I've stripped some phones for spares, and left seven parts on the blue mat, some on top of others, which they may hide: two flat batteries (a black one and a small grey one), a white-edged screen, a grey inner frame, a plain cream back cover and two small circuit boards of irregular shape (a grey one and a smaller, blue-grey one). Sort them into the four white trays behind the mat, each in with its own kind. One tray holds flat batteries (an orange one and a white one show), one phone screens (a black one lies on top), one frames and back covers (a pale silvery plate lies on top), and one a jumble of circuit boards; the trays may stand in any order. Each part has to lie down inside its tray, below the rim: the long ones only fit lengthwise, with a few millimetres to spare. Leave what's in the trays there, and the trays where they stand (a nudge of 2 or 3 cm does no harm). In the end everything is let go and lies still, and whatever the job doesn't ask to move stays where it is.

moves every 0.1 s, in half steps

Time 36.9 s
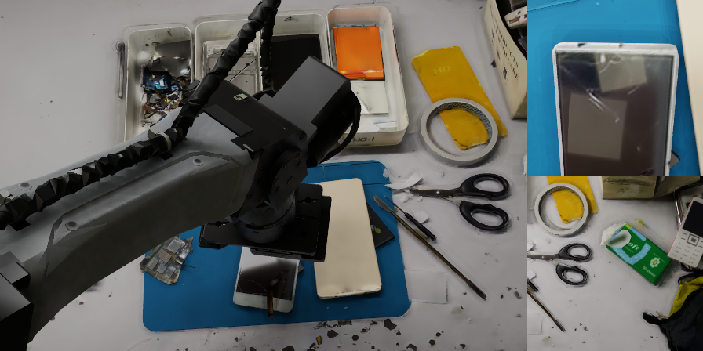C562 R570595316501587549600499499093 L495658315503599513599499483075

L495488470
L493488474
L493486480
L493486480
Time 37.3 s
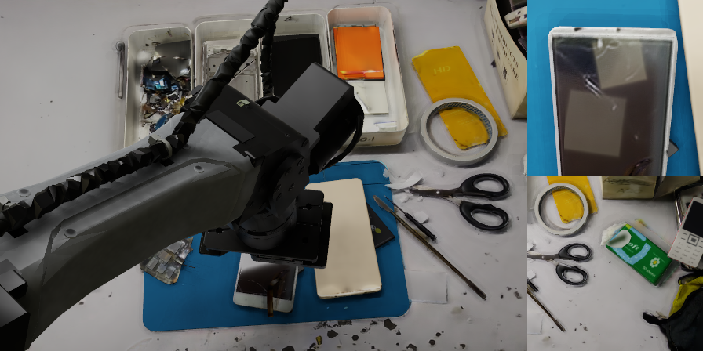C562 R570595316501587549600499499093 L495657313503599512599499484075

L494488484
L495494488
L496500495
L497502497
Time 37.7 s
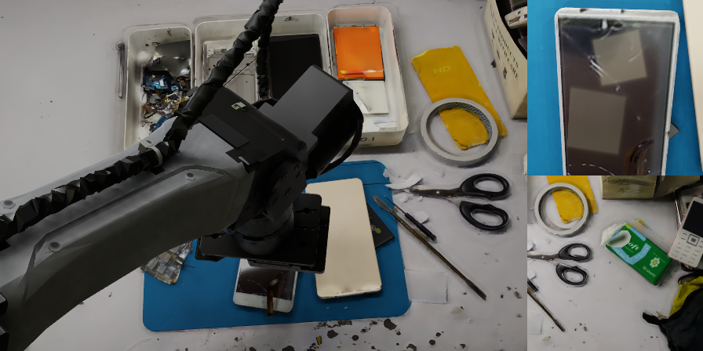C562 R570595316501587549600499499093 L494656311502599512599500485075

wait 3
L501510510
L501520520500504500500
L501534528
L502544530
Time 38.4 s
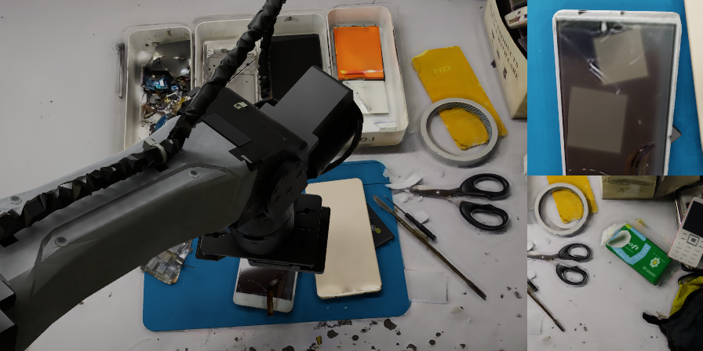C562 R570595316501587549600499499093 L494658312502599511599500484075

L502546533
L502540530500504500500
L504528526
L503526519
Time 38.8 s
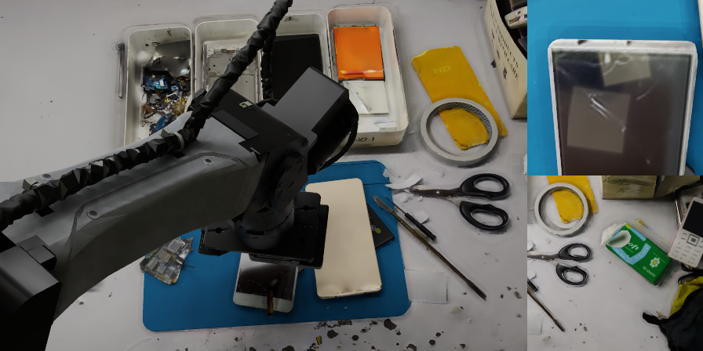C562 R570595316501587549600499499093 L494662315501599510599500483075

L502526514
L500530513
L499532511
L499534511
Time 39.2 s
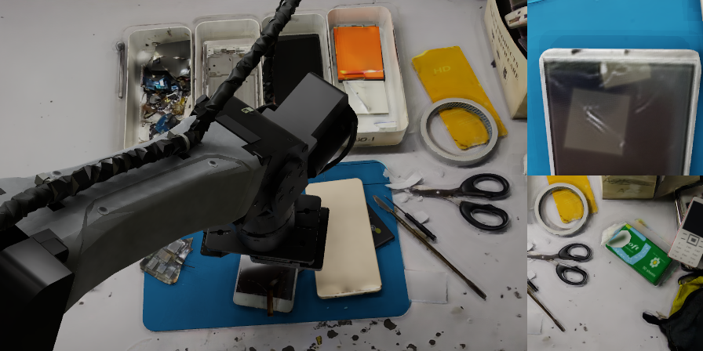C562 R570595316501587549600499499093 L494665315502599511598500483075

L499526511
L499520511
L500516513
L499514511
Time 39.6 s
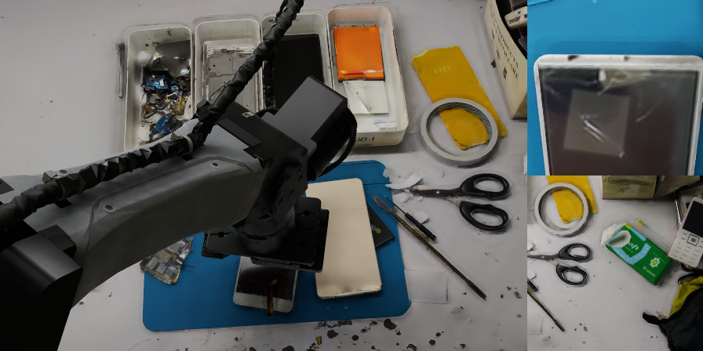C562 R570595316501587549600499499093 L494666316502599511598500483075

L499514508
L498512507
L501506504
hold
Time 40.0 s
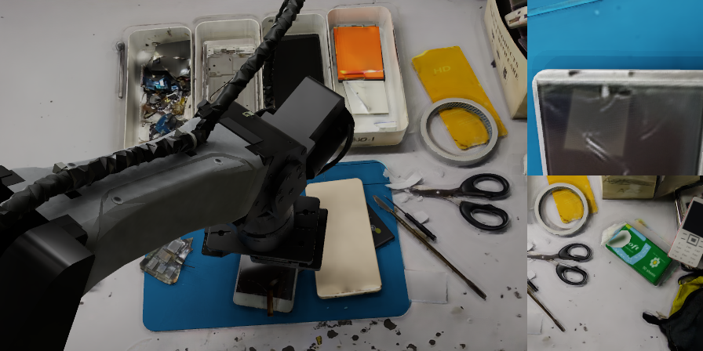C562 R570595316501587549600499499093 L494668316502599511598500482075

hold
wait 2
L500504500
L500508500
L498512501
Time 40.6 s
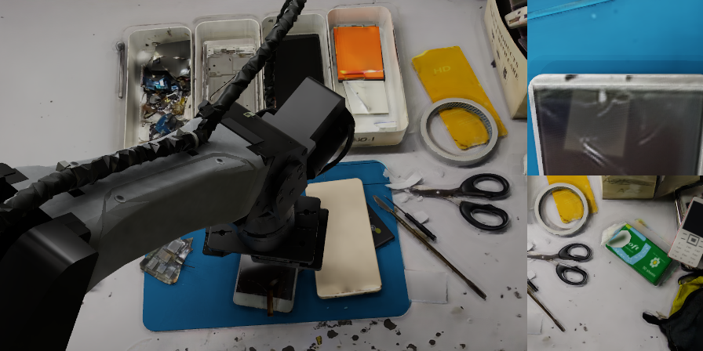C562 R570595316501587549600499499093 L494668317502599511598500482075

L498516501
L498518501
L500512500
L500506500
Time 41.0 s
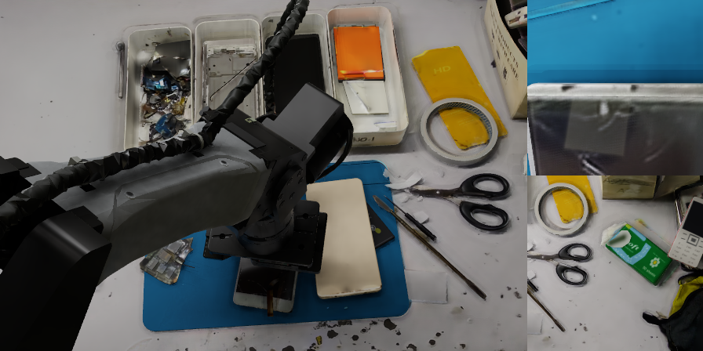C562 R570595316501587549600499499093 L494671317502599510598500482075

hold
hold
hold
hold
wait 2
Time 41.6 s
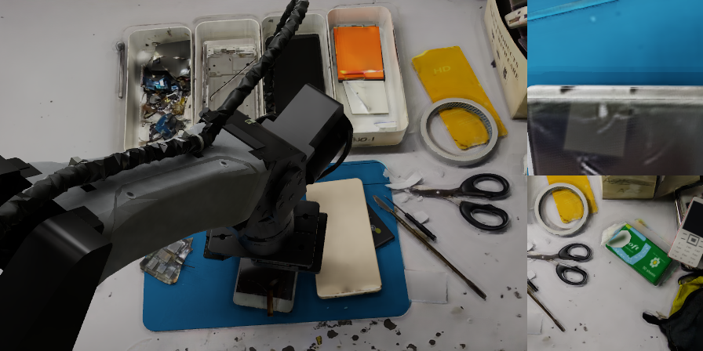C562 R570595316501587549600499499093 L494671317502599511598500482075

L500500500500502500477
L500500500500502500477
L500500500500500500487
L500500500500500500491
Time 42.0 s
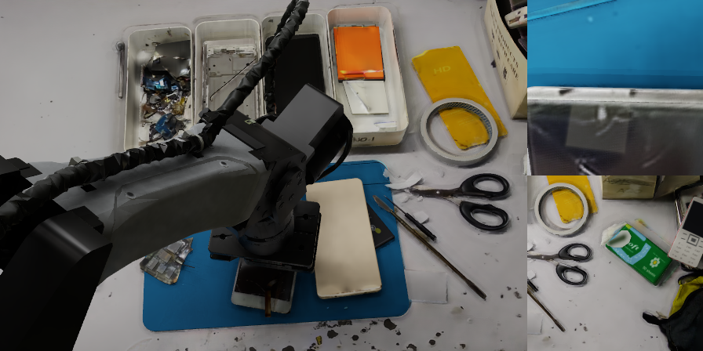C562 R570595316501587549600499499093 L494671317502599510598500482061

L500498500500500500491
L500498500500500500491
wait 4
L500486500
L500472500
L503438503
L504404505
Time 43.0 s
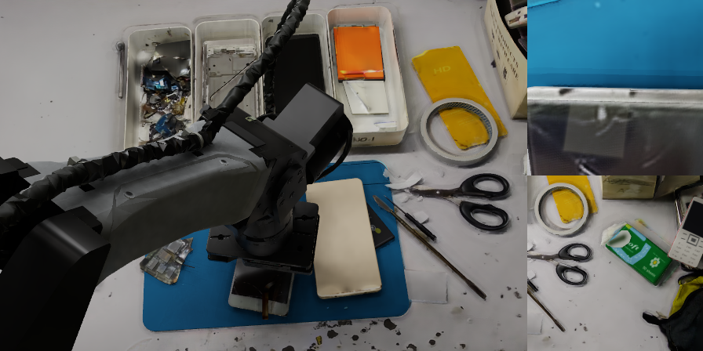C562 R570595316501587549600499499093 L493669316501600509598501482061

L509374526510498497490
L511364541516496494490
L508398559523492496490
L506434571527490498490
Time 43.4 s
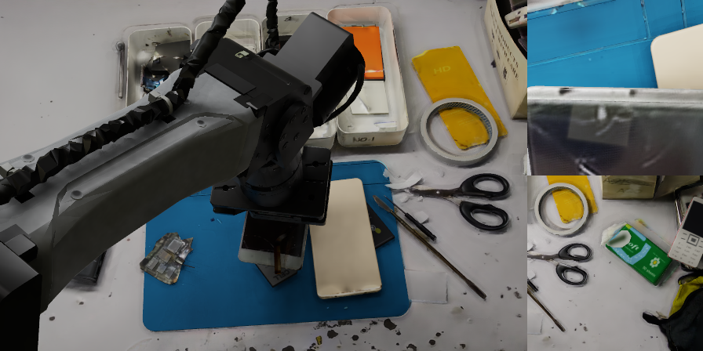C562 R570595316501587549600499499093 L497652323505598517599498483061

L503460577530488501490
L509470590534488500490
L517474606538486499490
L521476611540486497490
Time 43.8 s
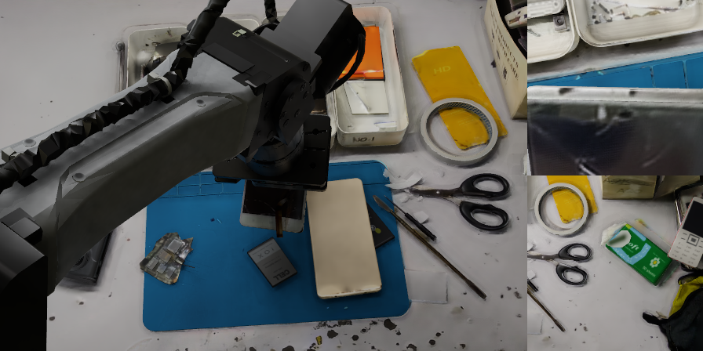C562 R570595316501587549600499499093 L497650333503596528599500487061

L524474617544484496490
L524470617546484495490
L524468614544484493490
L521468592537488494490
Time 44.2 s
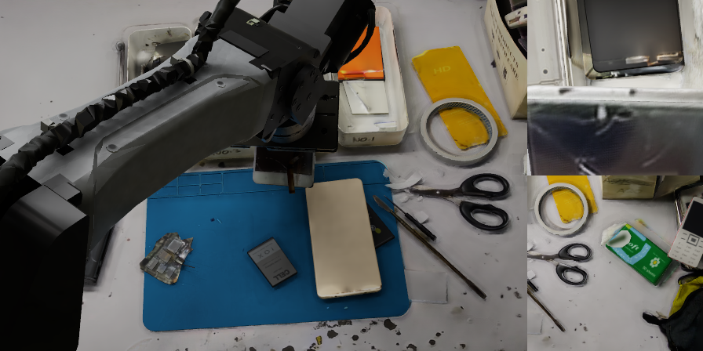C562 R570595316501587549600499499093 L500650346502591542600502492061

L518466582533488495490
L517466575531490497490
L517468572530490495490
L515470566529490497490
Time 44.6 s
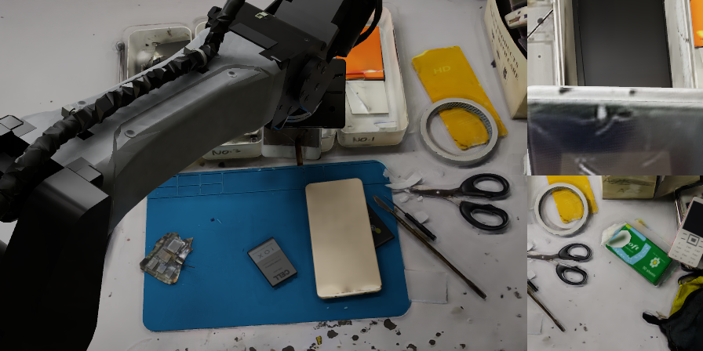C562 R570595316501587549600499499093 L501650353501587550600502495061

L511472559524490498490
L510470555523492496490
L510470552523492496490
L510470549521492497490
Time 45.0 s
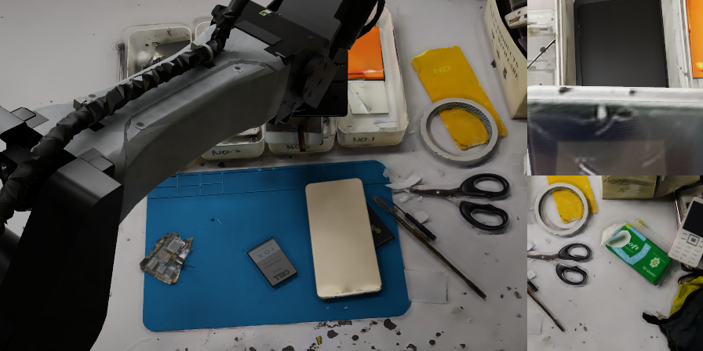C562 R570595316501587549600499499093 L502649357500584554600502497061

L512472548521492497490
L511472546520494496490
L508472538517494496490
L507472533516494497490
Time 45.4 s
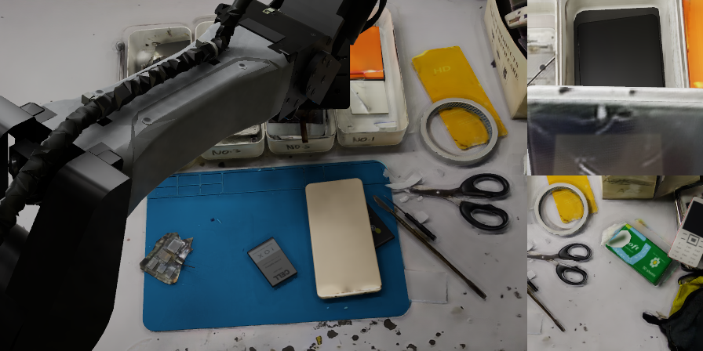C562 R570595316501587549600499499093 L502649360500583556600502498061

L508474530516494497490
L509476529514496498490
L508476528513496497490
L509476526513496497490
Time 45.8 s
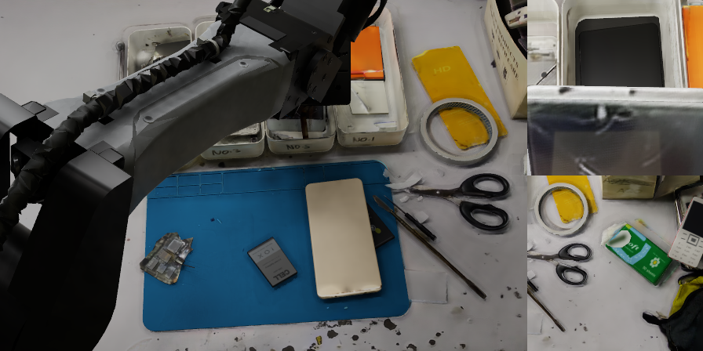C562 R570595316501587549600499499093 L502648361499582558600502498061

L508478522513496497490
L505484515509498498490
L504492507
L503496503
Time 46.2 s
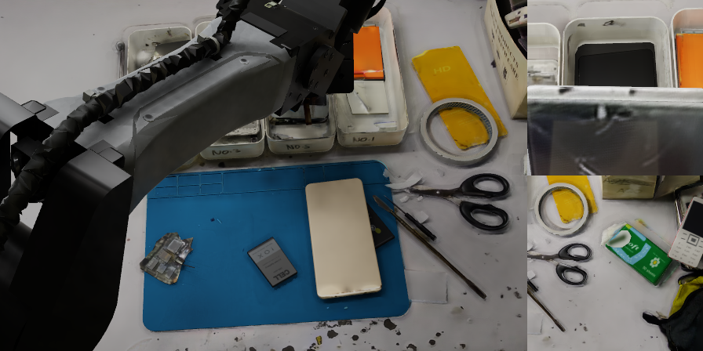C562 R570595316501587549600499499093 L503646364499579562600501500061

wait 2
L500504497
L500504497
L500502497
L500504497
L500502497
hold
L500504497
L501508507
L499514517498498501490
L498524538
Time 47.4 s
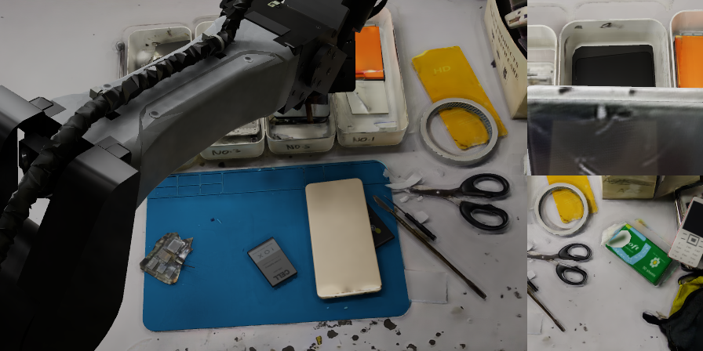C562 R570595316501587549600499499093 L504647365499579561600501500061

L496530554500496500490
L492520546
L495526534
L501526520
